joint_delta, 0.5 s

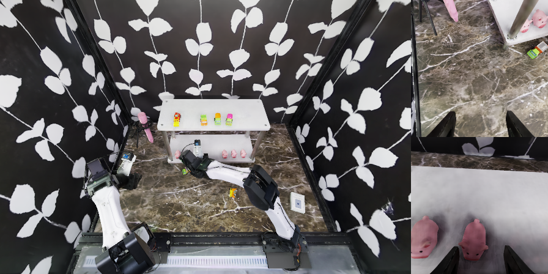R joints 56 129 99 -23 43 38, 403 83 98, 81 -3 -59, 1 -100 6, 52. L joints 35 60 51 -53 29 42, 245 379 179, 62 -16 -77, -24 -97 0, 57. Camera -110 60 906, 63 -1 -78, 0 -100 1

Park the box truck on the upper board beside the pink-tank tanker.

R600432276912521341514 L500500500500500500501
